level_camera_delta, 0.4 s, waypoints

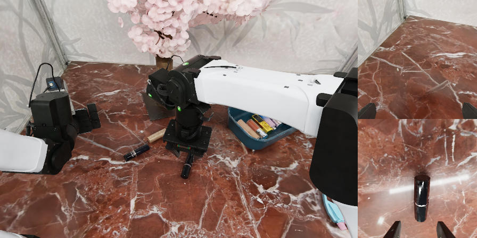R 29 477 307, 1 100 -2, 96 -2 -27, 38. L -291 449 427, -28 41 87, 95 1 30, 96. Camera 541, 1 74 67, 100 -2 0

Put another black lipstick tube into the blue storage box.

R499535511504501504501 L500500500
